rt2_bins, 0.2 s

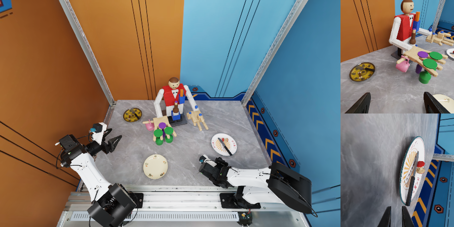R 212 -241 42, 78 -35 -52, 45 -27 85, 15. L 249 339 284, 80 -55 -24, -57 -82 -1, 71. Camera -123 55 885, 64 1 -77, 0 -100 -1

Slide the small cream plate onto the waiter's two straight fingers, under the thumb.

0 128 128 129 128 128 127 215 128 128 128 128 128 128 63
